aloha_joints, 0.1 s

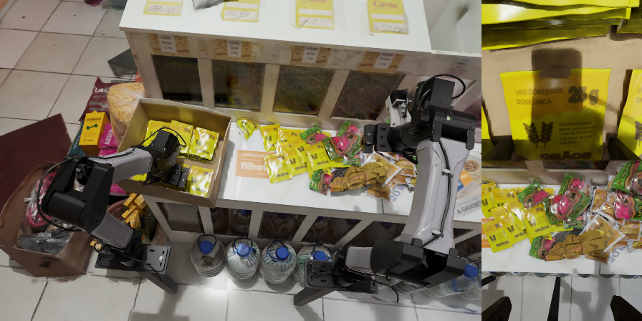R joints -12 76 98 -84 -5 -11, 272 -346 311, 46 1 -89, 1 -100 0, 91. L joints -15 86 39 -27 0 -8, 272 246 16, 27 -5 -96, -12 -99 2, 86. Camera -184 -9 919, 52 2 -85, 8 -100 2
[-0.256, 1.502, 0.685, -0.467, -0.005, -0.133, 0.93, -0.205, 1.322, 1.706, -1.474, -0.091, -0.191, 0.99]

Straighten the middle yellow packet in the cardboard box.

[-0.256, 1.346, 0.829, -0.772, -0.022, -0.131, 0.93, -0.205, 1.322, 1.706, -1.474, -0.091, -0.191, 1.00]
